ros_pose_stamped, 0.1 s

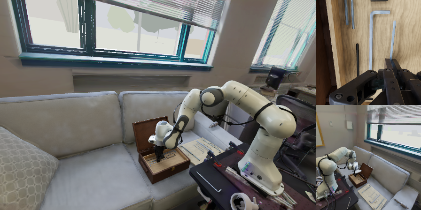R 485 270 82, -8 -4 -100, -99 7 8, 3. Camera -196 864 991, 73 -53 -43, -52 -84 16
pose: {position: {x: 0.4855, y: 0.2704, z: 0.0820}, orientation: {x: 0.683, y: -0.729, z: -0.015, w: 0.042}}
gripper: {position: 0.0029}

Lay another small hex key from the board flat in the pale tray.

pose: {position: {x: 0.4953, y: 0.2764, z: 0.0739}, orientation: {x: 0.693, y: -0.720, z: -0.010, w: 0.042}}
gripper: {position: 0.0000}
